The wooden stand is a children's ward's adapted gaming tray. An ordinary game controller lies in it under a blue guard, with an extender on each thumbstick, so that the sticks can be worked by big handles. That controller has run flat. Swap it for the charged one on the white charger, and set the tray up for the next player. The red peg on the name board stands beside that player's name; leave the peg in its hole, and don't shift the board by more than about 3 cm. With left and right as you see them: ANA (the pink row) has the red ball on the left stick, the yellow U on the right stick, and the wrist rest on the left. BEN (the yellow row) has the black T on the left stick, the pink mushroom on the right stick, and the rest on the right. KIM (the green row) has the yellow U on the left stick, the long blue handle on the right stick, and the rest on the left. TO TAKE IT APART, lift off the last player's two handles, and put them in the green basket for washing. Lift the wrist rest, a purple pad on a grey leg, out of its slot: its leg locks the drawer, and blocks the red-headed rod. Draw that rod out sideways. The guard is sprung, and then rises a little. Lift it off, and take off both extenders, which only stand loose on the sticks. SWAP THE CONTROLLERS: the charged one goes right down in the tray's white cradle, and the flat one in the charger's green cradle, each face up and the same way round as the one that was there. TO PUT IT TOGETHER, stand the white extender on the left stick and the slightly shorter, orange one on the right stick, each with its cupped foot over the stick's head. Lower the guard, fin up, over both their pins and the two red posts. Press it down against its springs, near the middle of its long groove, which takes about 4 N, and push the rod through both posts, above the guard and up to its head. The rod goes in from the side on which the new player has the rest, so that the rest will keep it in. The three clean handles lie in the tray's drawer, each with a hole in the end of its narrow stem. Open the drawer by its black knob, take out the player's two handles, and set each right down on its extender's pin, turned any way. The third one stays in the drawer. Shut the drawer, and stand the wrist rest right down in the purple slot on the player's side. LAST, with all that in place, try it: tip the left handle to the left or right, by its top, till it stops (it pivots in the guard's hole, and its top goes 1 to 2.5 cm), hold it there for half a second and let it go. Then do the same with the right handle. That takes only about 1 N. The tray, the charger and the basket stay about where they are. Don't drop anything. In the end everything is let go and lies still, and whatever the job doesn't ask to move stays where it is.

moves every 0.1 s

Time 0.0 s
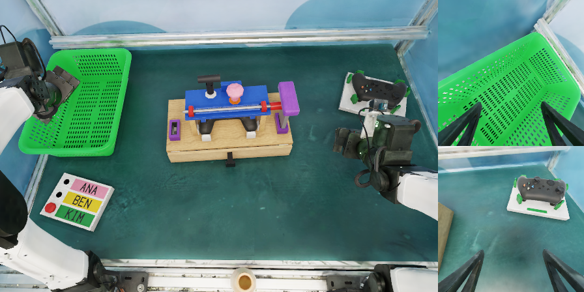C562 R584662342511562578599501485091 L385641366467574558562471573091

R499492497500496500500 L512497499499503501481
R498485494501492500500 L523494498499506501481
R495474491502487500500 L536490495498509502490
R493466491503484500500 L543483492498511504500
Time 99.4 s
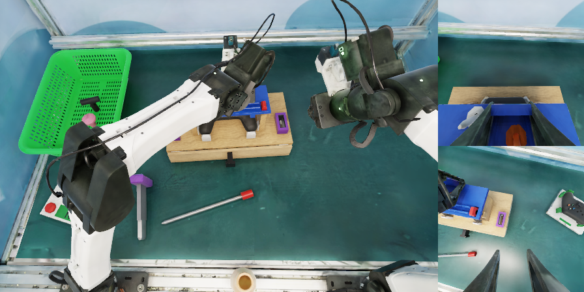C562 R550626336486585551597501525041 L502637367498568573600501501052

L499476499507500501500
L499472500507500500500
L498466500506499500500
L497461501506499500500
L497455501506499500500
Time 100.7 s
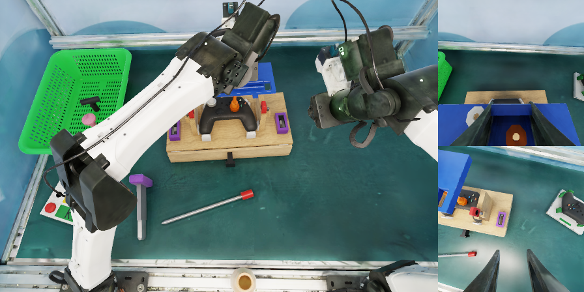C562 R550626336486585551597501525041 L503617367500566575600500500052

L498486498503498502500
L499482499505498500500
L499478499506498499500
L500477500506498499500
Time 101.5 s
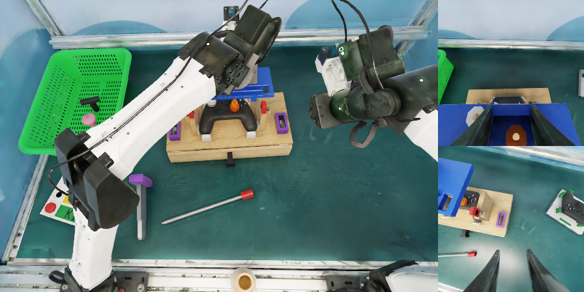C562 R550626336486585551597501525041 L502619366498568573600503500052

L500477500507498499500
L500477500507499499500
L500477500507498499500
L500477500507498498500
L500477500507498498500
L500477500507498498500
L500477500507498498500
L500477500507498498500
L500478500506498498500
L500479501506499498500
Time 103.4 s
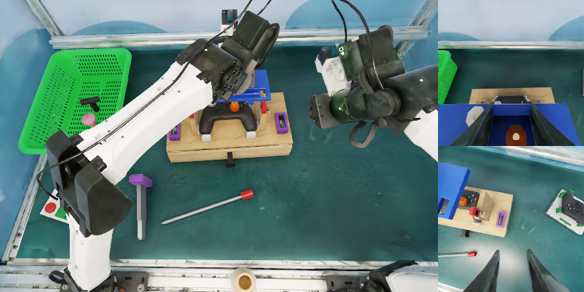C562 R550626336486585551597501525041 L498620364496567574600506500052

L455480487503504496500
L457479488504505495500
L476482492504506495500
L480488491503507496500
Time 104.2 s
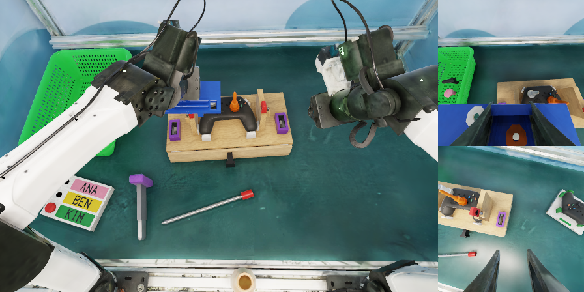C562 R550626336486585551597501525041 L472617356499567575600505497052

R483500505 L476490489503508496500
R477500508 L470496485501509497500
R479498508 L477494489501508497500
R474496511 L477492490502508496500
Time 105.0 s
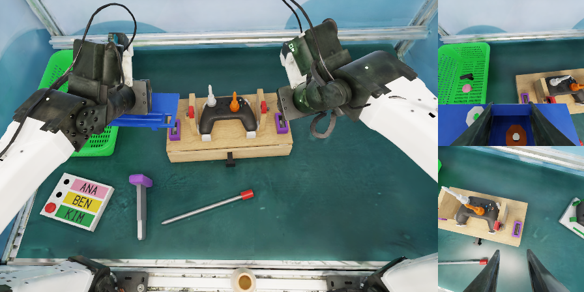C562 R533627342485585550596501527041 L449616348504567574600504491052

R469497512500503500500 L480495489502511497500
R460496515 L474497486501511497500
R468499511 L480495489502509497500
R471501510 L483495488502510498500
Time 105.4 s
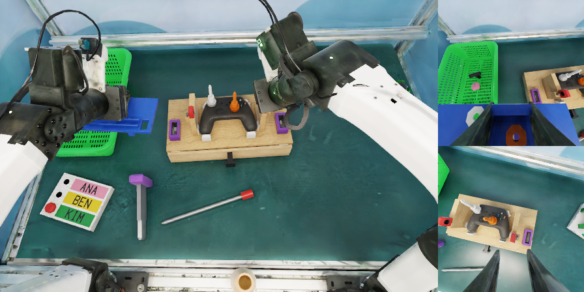C562 R522626346484585551596501527041 L438616345506567574599503489052

R474500509499503500500 L486499488500511498500
R471498511 L484502487499511497500
R473500508 L485501488500510498500
R480502506 L493501489500510497500
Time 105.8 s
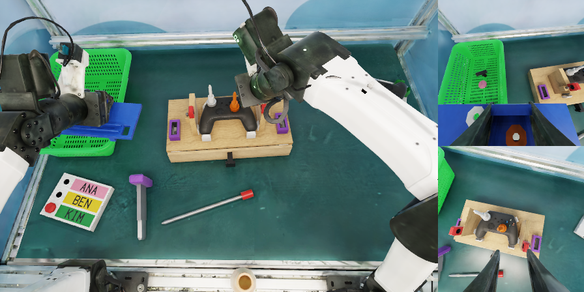C562 R513625350484584551596502527041 L429616342508567574599504486052

R485502505 L498500490500511497500
R487501504 L500499492500510497500
R488501504 L500500493500508497500
R489502503 L502499494500508497500
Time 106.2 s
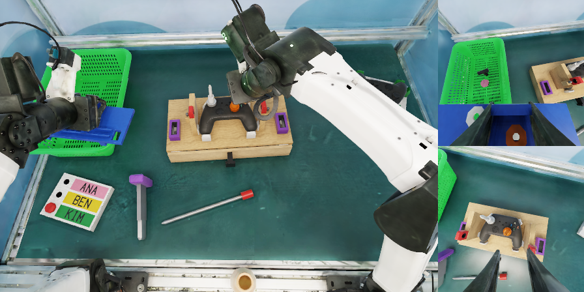C562 R509625351484584551597502526041 L425616341510568573598504483052

R489503503 L502499494501507497500
R490503503 L501499494501507497500
R489503503 L501498494501507496500
R492503502 L504498495501506496500
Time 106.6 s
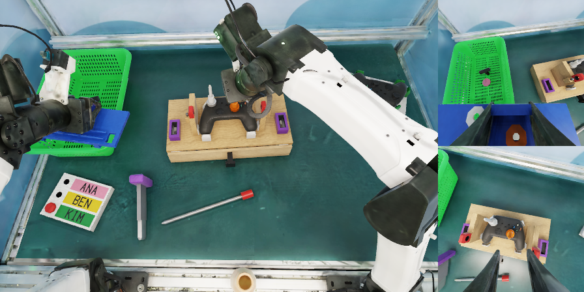C562 R507625352485584551597502526041 L423616340511568572598504481052

R494503501 L507499497501506496500
R497503500 L509498498501506496500
R497502501 L509498498501506496500
R497502501 L508498498501505496500
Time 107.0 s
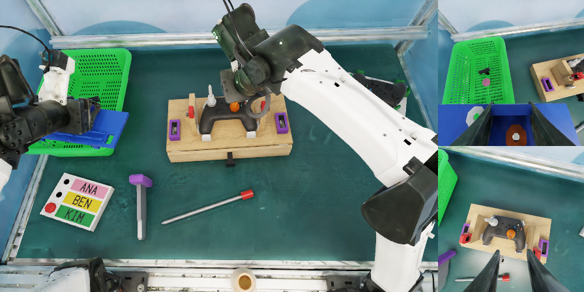C562 R506625352485585551597502525041 L423616339512568572598503480052

R497502501 L508498498501505496500
R496502501 L508498498501504496500
R496502501 L508498498501504497500
R497502501 L507498498501504497500
R496503501 L507498498501504496500
R496503501 L507498498501504496500
R497503501 L507498498501504497500
R496503501 L507498498501504497500
R496503501 L507498498501504497500
R496503501 L507498498501504497500
R496503501 L507498498501504496500
R497503501 L507498498501504497500
R497502501 L505499499501503497500
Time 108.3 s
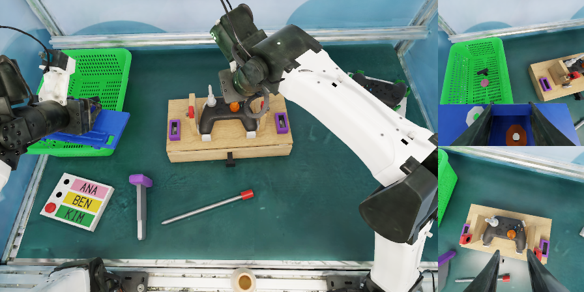C562 R506626352485585551597502525041 L424616339515567572598502478052

L504500499500502498500
L503500500
L503500500
L503500500
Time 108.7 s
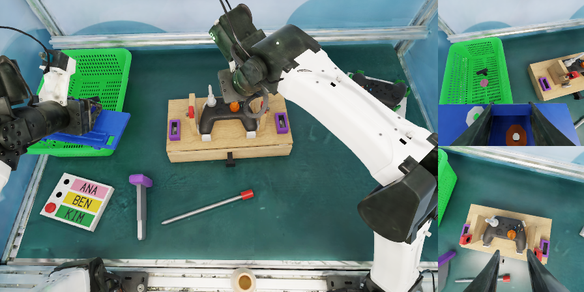C562 R506626352486585551597502525041 L424616339515568572597502478052

L503500500
L503500500
L503500500
L503500500
L503500500
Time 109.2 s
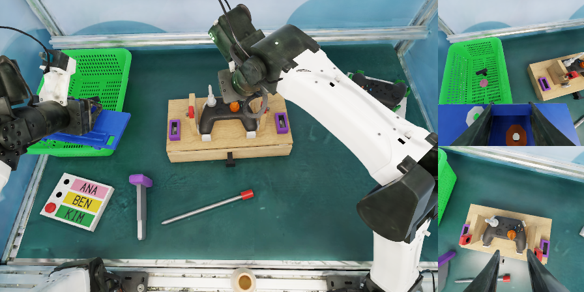C562 R506626352486585551597501525041 L424616339516567572597501477052

hold
hold
hold
hold
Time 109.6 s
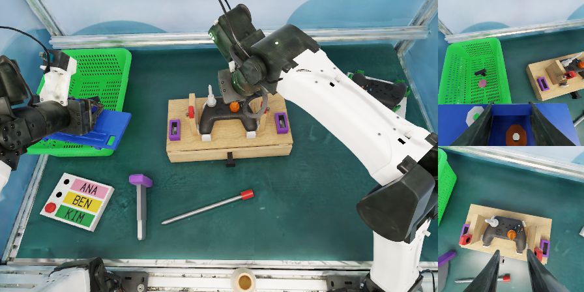C562 R506626352486585551597501525041 L425616339517567572597501476052

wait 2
R499509500
R498517501499501500500
R499526503
R499531507
R498531509
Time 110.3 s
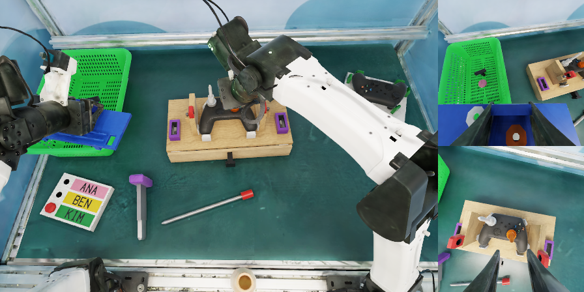C562 R506633352488586549597500524041 L425616339517567572597501476052

R497527511
R497521511502501503500
R498519510502501502500
R499518509
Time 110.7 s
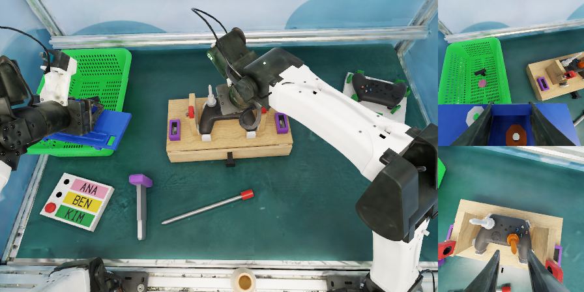C562 R504639354487586550597501524041 L425616339517567572597501476052

R499517508
R500514506
R501514505
R502514505
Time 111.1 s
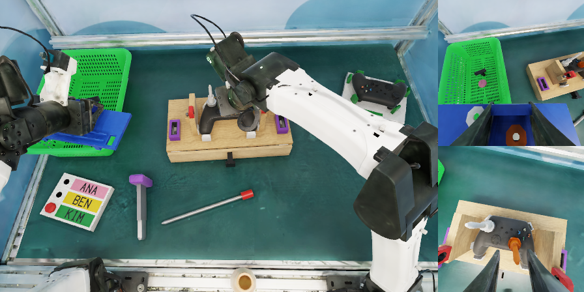C562 R504641355486585550597501524041 L425616339517567572597501476052

R502515505
R502516506
R503514505
R503511504
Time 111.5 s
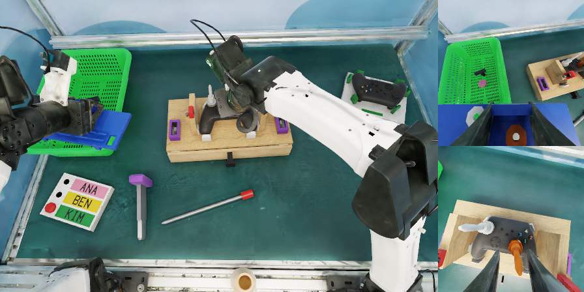C562 R503643355486585551597501524041 L425616339517567572597501476052

R504509503
R504507503
R504507503
R504508503
R504508503
R504508503
R504508503
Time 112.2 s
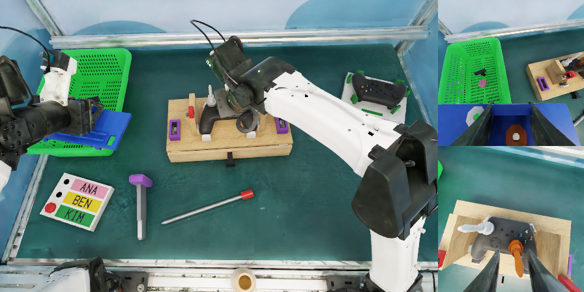C562 R503644355486585551597501524041 L425616339517567572597501476052

R504508503
R504507502
R503504502
R501501501
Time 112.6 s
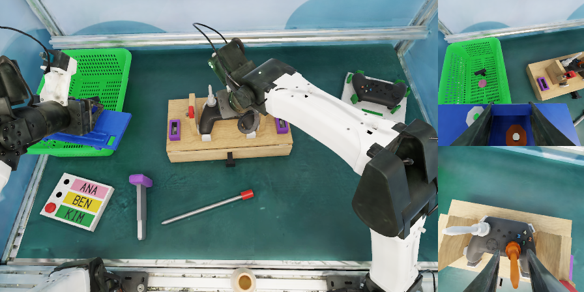C562 R504645356487585551597501523041 L425616339517567572597501476052

hold
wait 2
R500500500499499501495
R500500500499499501495
R500500499499499501494
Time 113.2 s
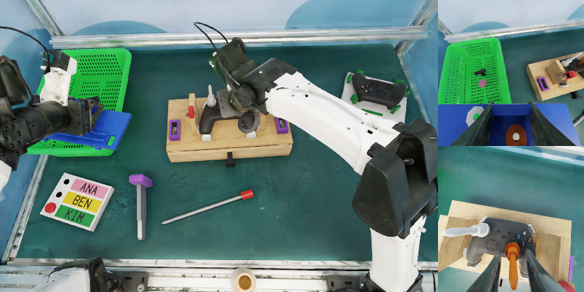C562 R504645356487585551597502523036 L425616339517567572597501476052

R499500499500499500494
R499500498500499500494
R499500498500499500494
R499500498500499500494
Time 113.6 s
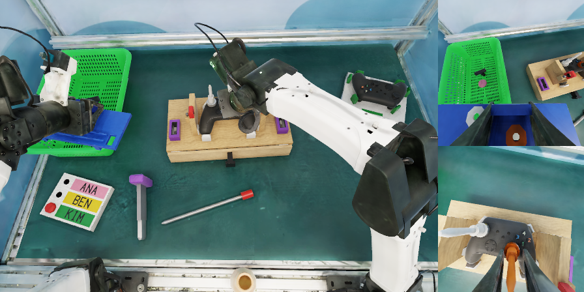C562 R505646356487585550597502523027 L425616339517567572597501476052

R498499499500499500494
R498498499500499501494
R499499498500499500494
R499499498500499500494
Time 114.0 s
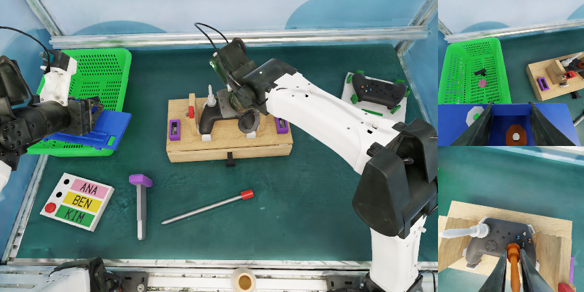C562 R504646357486585551597502523019 L425616339517567572597501476052

R499499498499499500494
R500499498499499500494
R500499498499499500494
R500499498499499500495
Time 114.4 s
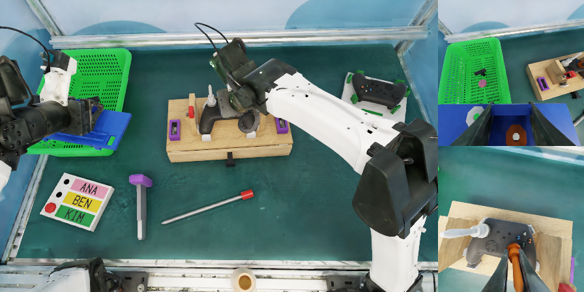C562 R504646357486585551597502523016 L425616339517567572597501476052

R500499498499499500495
R500490498499499500507
R500480498
R499473490
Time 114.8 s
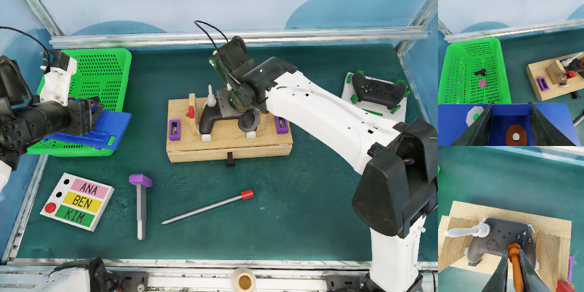C562 R504644357486585551597502523016 L425616339517567572597501476052

R498468483500498500500
R500473468
R503470457500497500500
R503466450502497501500
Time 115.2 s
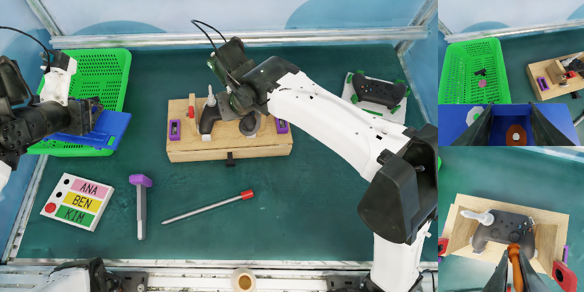C562 R504641349486587548597501526016 L425616339517567572597501476052

R512467451503497502500
R521473456503499502500
R527481459503499501500
R519482472504500502500
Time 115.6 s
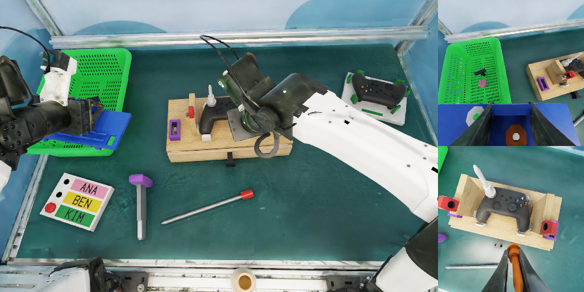C562 R511637335486587546596501529016 L425616339517567572597501476052

R517483474505499502500
R519484473505499503500
R526487467504498502500
R519484475505498502500
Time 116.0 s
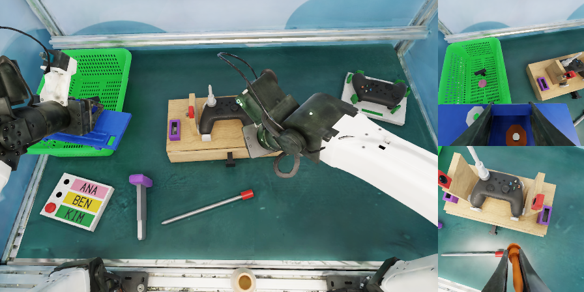C562 R518637325485587547596500529016 L425616339517567572597501476052

R518484476505498503500
R520490473504497502500
R527496466503497501500
R519492474503497501500
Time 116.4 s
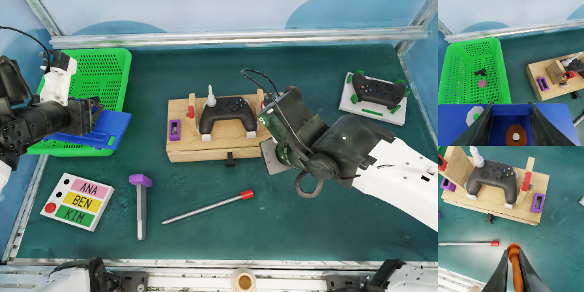C562 R526636317484586548595501530016 L425616339517567572597501476052

R514503486504497502500
R512519495503496501500
R515535498501496500500
R509522502502497502500
